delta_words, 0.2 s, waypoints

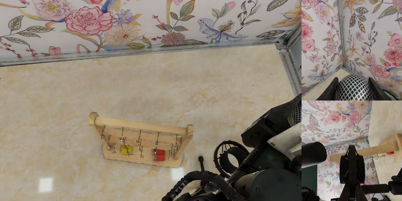R 234 595 68, -78 -3 62, -17 97 -16, 9. L 234 328 120, 71 0 70, 70 1 -71, 51. Camera 766, -1 92 39, 100 1 0

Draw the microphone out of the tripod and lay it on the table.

R right 2 away 2 cw 1 close 9 L left 31 near 10 tipnear 3 ccw 1 tipleft 2 close 11
